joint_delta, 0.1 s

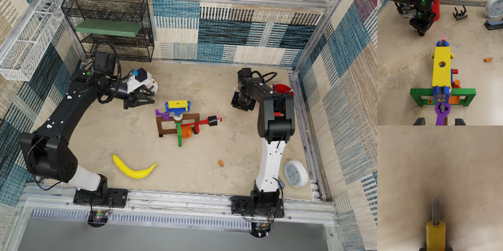R joints 7 124 91 -43 7 24, 460 -267 16, 23 -9 -97, -31 -95 2, 12. L joints -9 83 78 -56 56 57, 300 120 276, 14 -86 -50, -99 -16 0, 24. Camera -184 -28 946, 49 1 -87, 6 -100 2

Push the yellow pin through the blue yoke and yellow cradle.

R516454518460502455488 L509471403669546532501
